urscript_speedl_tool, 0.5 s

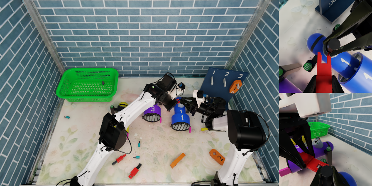R 241 742 543, -86 2 52, 52 1 86, 18. L 183 745 525, 53 80 30, 51 -2 -86, 24. Camera 886, 0 78 63, 100 0 0

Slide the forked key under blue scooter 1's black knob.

speedl(in_tool([0.000, 0.000, 0.001, 0.00, 0.00, 0.00]), a=5) # right
rq_move(255) # right
speedl(in_tool([-0.025, 0.004, -0.024, 0.01, 0.01, 0.00]), a=5) # left
rq_move(255) # left
